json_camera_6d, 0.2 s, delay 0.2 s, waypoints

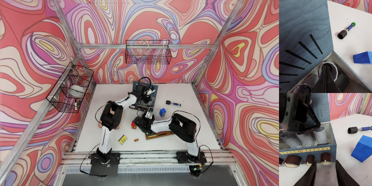R 84 168 915, 24 -52 82, 95 31 -8, 41. L 96 46 965, 62 11 78, 55 64 -53, 0. Camera 886, 0 -64 -77
{"right": {"position": [0.084, 0.168, 0.915], "rotation": [0.216, -0.795, -0.567, 0.947, 0.313, -0.078], "gripper": 0.041}, "left": {"position": [0.096, 0.046, 0.965], "rotation": [0.561, -0.757, -0.335, 0.554, 0.644, -0.528], "gripper": 0.000}}

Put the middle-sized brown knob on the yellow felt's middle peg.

{"right": {"position": [0.087, 0.164, 0.935], "rotation": [0.223, -0.811, -0.540, 0.952, 0.300, -0.057], "gripper": 0.040}, "left": {"position": [0.091, 0.076, 0.990], "rotation": [0.583, -0.766, -0.271, 0.565, 0.622, -0.541], "gripper": 0.000}}
